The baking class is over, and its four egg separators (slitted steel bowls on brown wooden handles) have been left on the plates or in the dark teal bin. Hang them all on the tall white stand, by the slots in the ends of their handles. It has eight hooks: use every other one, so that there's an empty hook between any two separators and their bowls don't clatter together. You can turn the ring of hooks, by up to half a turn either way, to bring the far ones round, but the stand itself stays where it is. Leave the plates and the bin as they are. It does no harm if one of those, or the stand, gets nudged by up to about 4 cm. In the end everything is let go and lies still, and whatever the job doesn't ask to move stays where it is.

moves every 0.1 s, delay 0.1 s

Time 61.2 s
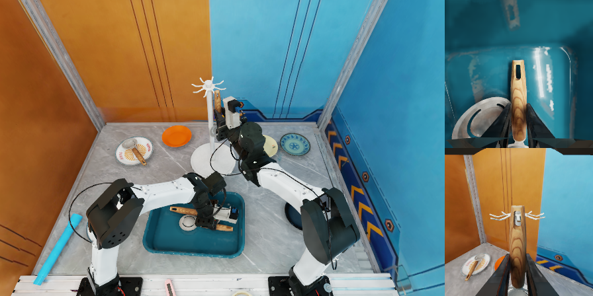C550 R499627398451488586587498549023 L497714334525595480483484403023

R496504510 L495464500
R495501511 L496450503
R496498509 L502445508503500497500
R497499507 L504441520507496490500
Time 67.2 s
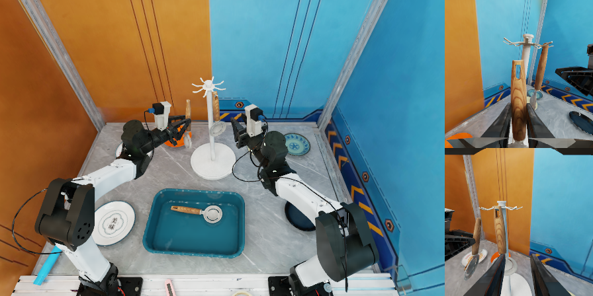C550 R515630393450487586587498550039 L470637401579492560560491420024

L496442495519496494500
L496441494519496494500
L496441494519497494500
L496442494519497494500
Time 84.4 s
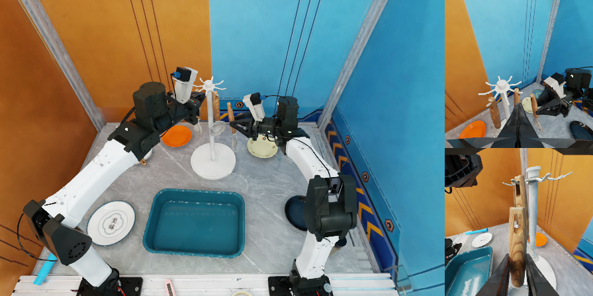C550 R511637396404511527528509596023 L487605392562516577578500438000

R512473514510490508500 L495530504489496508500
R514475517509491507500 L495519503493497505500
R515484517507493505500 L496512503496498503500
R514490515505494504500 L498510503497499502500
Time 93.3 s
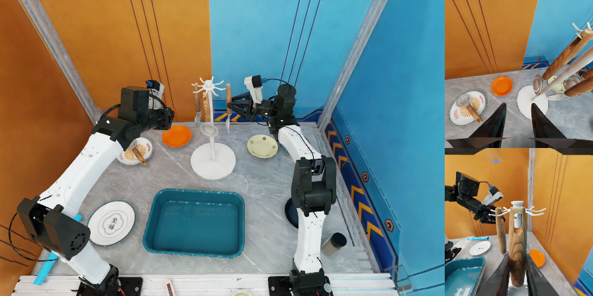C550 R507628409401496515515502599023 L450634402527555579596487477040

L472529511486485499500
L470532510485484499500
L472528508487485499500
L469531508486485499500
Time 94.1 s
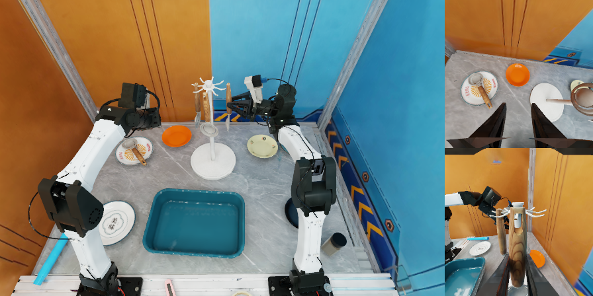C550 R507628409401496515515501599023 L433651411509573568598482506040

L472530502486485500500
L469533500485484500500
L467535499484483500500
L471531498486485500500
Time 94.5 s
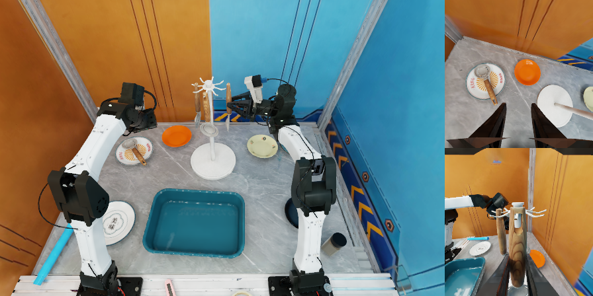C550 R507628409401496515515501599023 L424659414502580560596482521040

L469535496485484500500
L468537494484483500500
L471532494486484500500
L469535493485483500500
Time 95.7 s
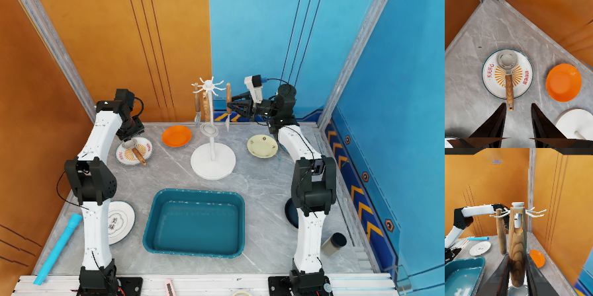C550 R507628409401496515515501599023 L404680416490592538582486556040

L490522488491494502500
L490519488492494502500
L490518488492494502500
L490517488492494502500
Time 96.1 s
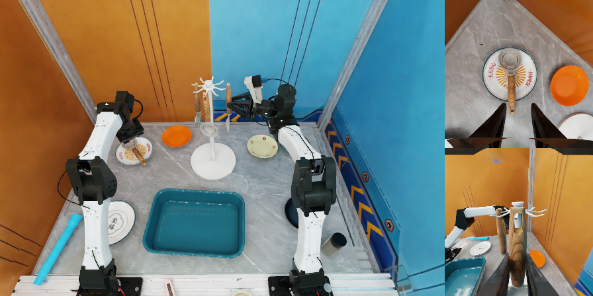C550 R507628409401496515515501599023 L402683416489593535580487558040

L492516488492495502500
L493514488493496502500
L495509489494497502500
L495507489494497502500
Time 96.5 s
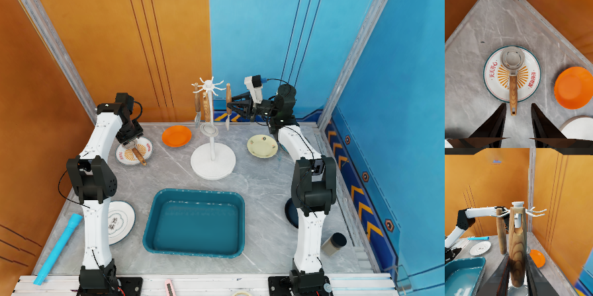C550 R507628409401496515515501599023 L401686415489594533579488560040

L496507489494497502500
L495507490494497502500
L496507491495498502500
L497506493496499502500
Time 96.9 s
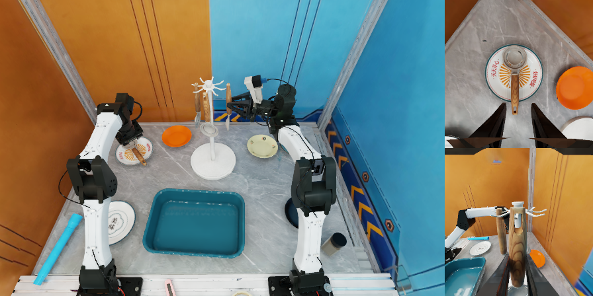C550 R507628409401496515515501599023 L400687414488595530578491562040

L498503495
L499503497
L500502498
L501502499
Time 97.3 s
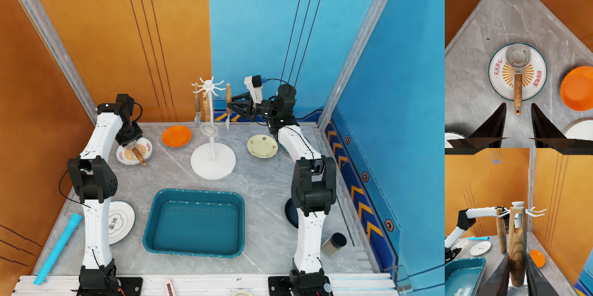C550 R507628409401496515515501599023 L400687413486595529578493562040

L501502499
L501502499
hold
hold
L501498502
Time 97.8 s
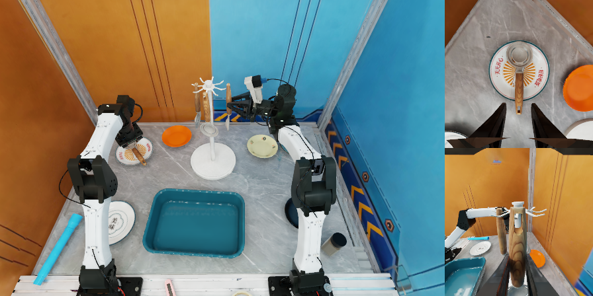C550 R507628409401496515515501599023 L400688412486595527578494562040

L501497502
L501497502
L501497502
L501498502
L501498502
L501498502
L501498502
L501498502
L498512505502500499500
R500499499 L495526508502500498500
L494530508
L494526510503501497500
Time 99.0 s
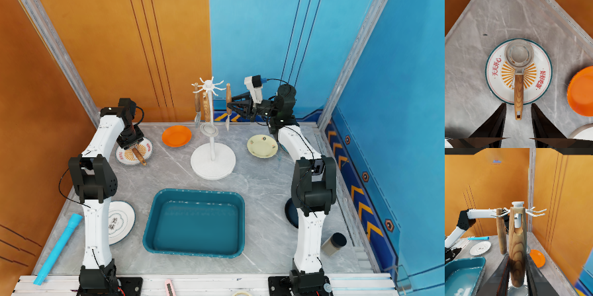C550 R507628409401496515515501599023 L399695413486596526578494563040

R500498499 L495522512505501496500
R500498498 L497525509503502496500
R500498499 L499522507502502497500
R500498499 L500516508502502498500
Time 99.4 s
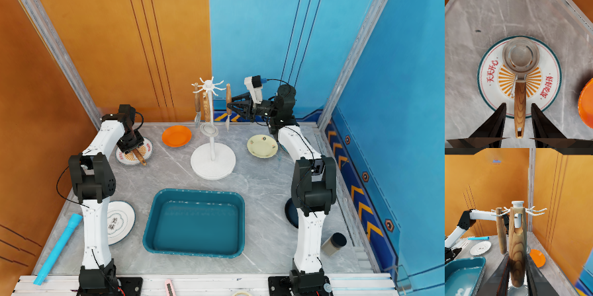C550 R507629409401496515515502599023 L397702415488595529577491563040

R500497498 L500517506
R500497498 L500520502
R500497499 L500521499498501498500
R500497499 L500521498498501498500
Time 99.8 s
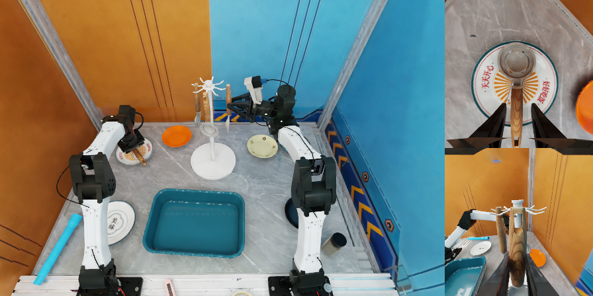C550 R507629409401496515515502599023 L397703417488594531578489562040

R500497498 L500520499498501498500
R500496499 L500520500498501498500
R500497499 L499519500498501498500
R500497499 L499517498497501498500
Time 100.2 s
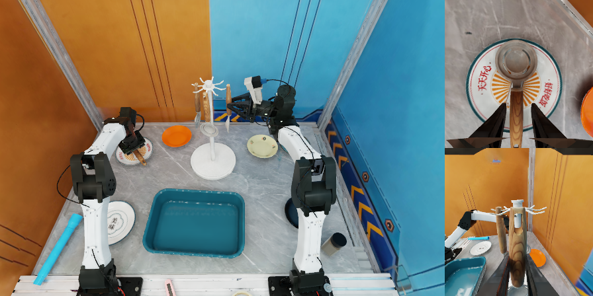C550 R507629409401496515515502599023 L397706418488594532578489562040

R500497499 L499515497497501498500
R500497499 L500513496497501498500
R500497499 L500511496498501498500
R500497499 L500511497498501498500
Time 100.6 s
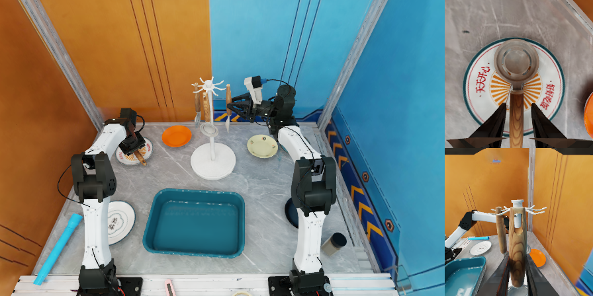C550 R507629409401496515515502599023 L397707418488594532578489562040

R500497499 L500511496498501498500
R500497499 L500508497
R500498499 L500506498
L501503499
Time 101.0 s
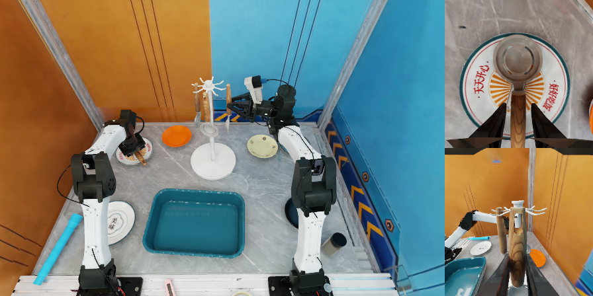C550 R507628408401496515515502599023 L397709417489595530578489562040

hold
hold
hold
L500501500499500500495
L500501499499500500495
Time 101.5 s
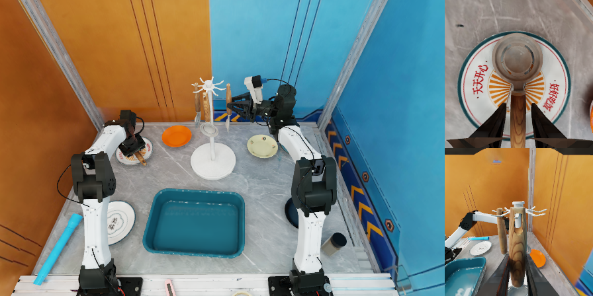C550 R507628408401496515515502599023 L397709417490595530578489562038

L500500500499500500490
L500497500500500500490
L500495500501500500490
L500495501501500500490
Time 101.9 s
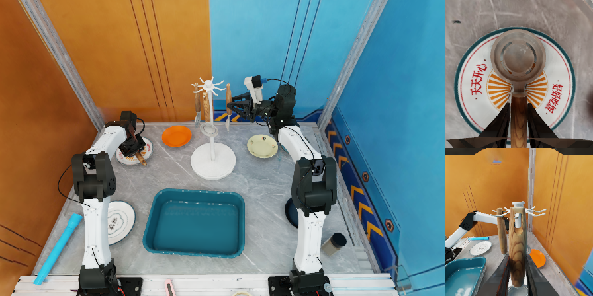C550 R507628408401496515515502599023 L397711417490595529578489562025

L500495501501500500490
L500495501501500500490
L500496501501500500495
L500496501501500500495
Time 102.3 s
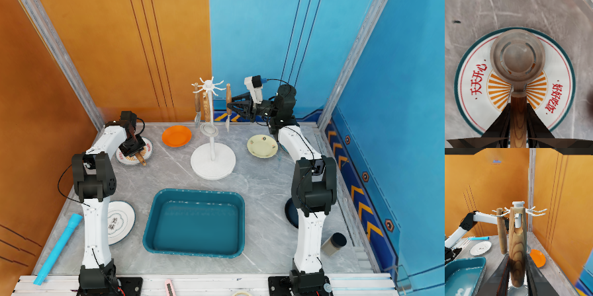C550 R507628408401496515515502599023 L397711417490595529578489562023

R497500499 L501485500501500500495
R494500497500499500500 L501475499501500500505
R492500497 L501460498
R492500497500498500500 L502453497
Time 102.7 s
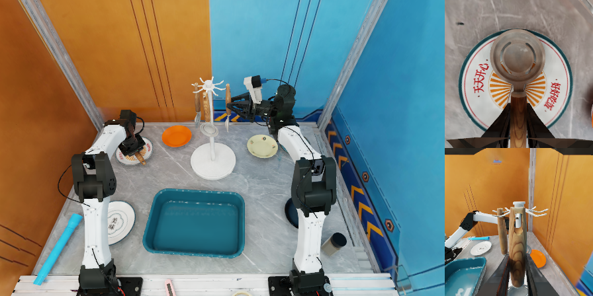C550 R506628408401496514514502599023 L397707417490595529578489562023

R494500498 L502455496
R497500499 L503459493
L503466491
L503471491
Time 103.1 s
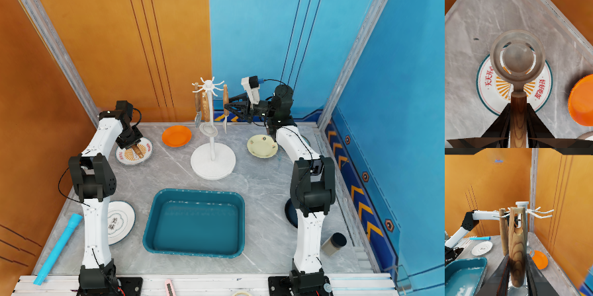C550 R505628407401496513513502599023 L397696417490595530578489562023

L504474492
L503477494
L503483494
L503485495
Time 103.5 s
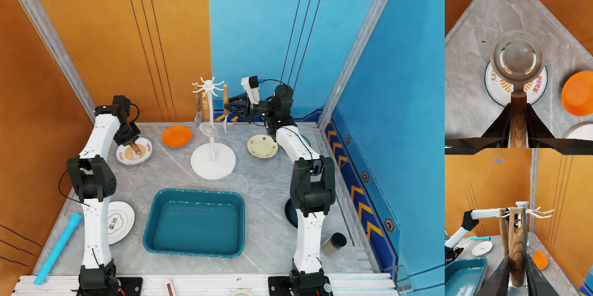C550 R505628407401496513513502599023 L397690416490595530578489562023

L503486496
L503486498
L503491497
L503496498
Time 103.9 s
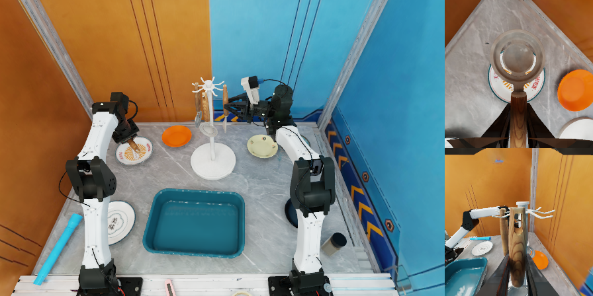C550 R505628407401496512512502599023 L397684415490594532578488561023

L502504498
L502507499
L502507500
L502507501
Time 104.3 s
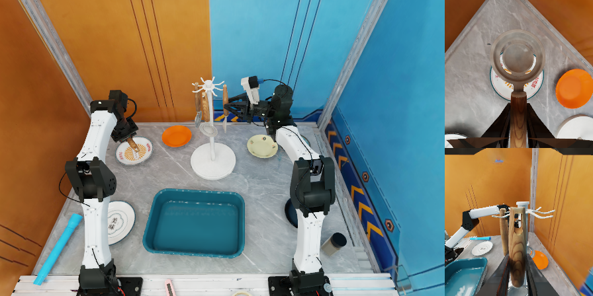C550 R505628407401496512512502599023 L397683414490595531578488561023

L502507501
L502506501
L501504501
L501502501
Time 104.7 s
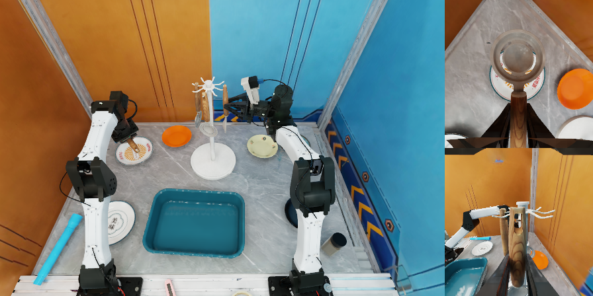C550 R505628407401496512512502599023 L397685414490595530578489562023

hold
hold
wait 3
R496502502
R491503504
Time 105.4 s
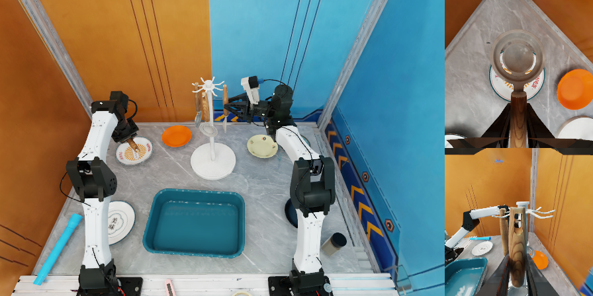C550 R505628407401496512512502599023 L397685415490595530578488562023

R491503501500508500500
R491504500500516500500
R494506498499522499500
R495504496499524499500
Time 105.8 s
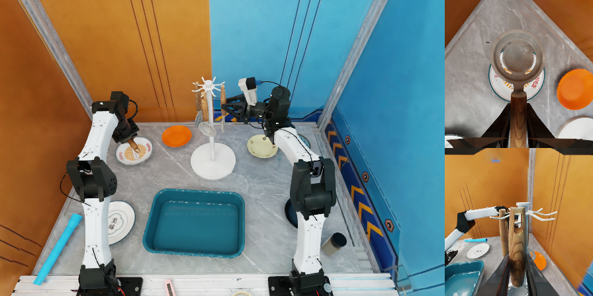C550 R502628406403495523523501597023 L398685415490595530578488562023

R495504497499525499500
R495504498500526499500
R495504498500526499500
R495504499500526498500
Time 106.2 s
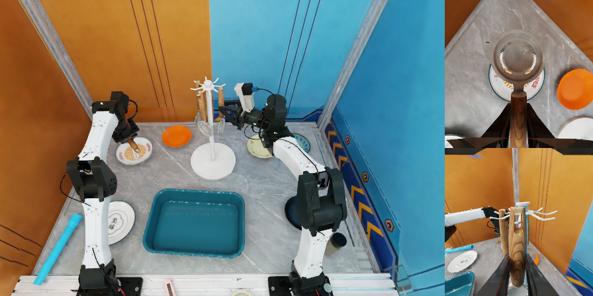C550 R500628403411496545545501589023 L398685415490595530578488562023

R496504499500527498500
R497505500500527498500
R498505500500527498500
R498505501500527498500
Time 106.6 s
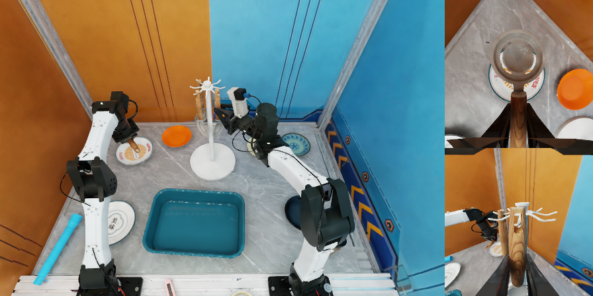C550 R497627401425497566566501575023 L398685415490595530578488562023

R499505501500527499500
R500506501500528499500
R500506501500528498500
R501505501500528498500
